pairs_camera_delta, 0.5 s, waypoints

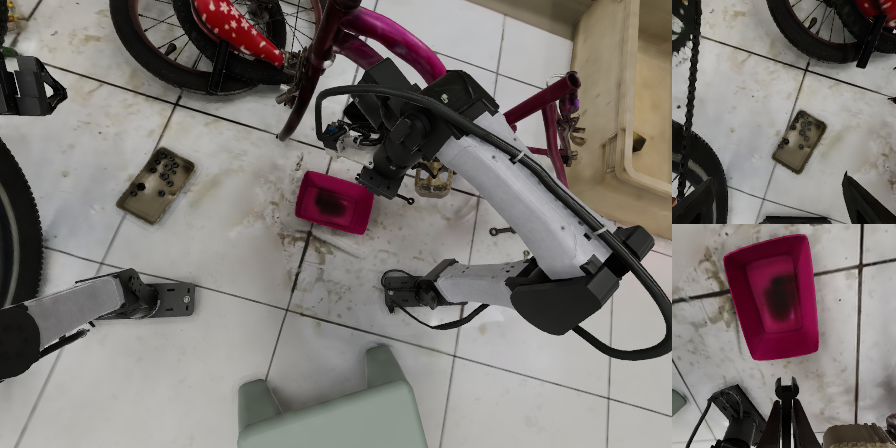R 66 -78 573, -22 21 95, 41 -87 28, 7. L -415 -173 398, -14 -28 95, 99 -1 14, 92. Camera 721, 13 -22 -97

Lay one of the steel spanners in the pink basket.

R: position x=-87 y=-10 z=+62 rotation rx=+2.7 ry=-3.4 rz=-8.4 grip=-7
